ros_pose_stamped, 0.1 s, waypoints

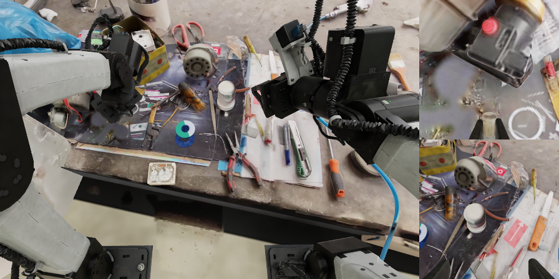R 349 -132 182, 69 37 -62, 47 -88 0, 71. L 380 252 35, 23 41 -88, 78 -62 -9, 11. Camera 55 -4 558, 41 0 -91, -1 -100 0
right_pose: {position: {x: 0.3490, y: -0.1322, z: 0.1823}, orientation: {x: -0.872, y: -0.220, z: -0.425, w: 0.107}}
right_gripper: {position: 0.0714}
left_pose: {position: {x: 0.3800, y: 0.2519, z: 0.0346}, orientation: {x: -0.878, y: -0.412, z: -0.197, w: 0.144}}
left_gripper: {position: 0.0112}

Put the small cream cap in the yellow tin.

right_pose: {position: {x: 0.3493, y: -0.1323, z: 0.1822}, orientation: {x: -0.870, y: -0.222, z: -0.427, w: 0.105}}
right_gripper: {position: 0.0713}
left_pose: {position: {x: 0.4129, y: 0.2285, z: 0.1265}, orientation: {x: -0.911, y: -0.343, z: -0.198, w: 0.120}}
left_gripper: {position: 0.0064}
